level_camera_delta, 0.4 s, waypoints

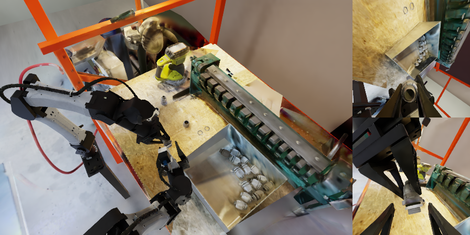R -22 667 317, -25 0 97, 92 -30 24, 60. L -37 646 339, 69 72 -5, 72 -68 11, 26. Camera 875, 1 83 56, 100 -1 0

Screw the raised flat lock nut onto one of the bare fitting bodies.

R499503500508499466501 L489505513508486512474
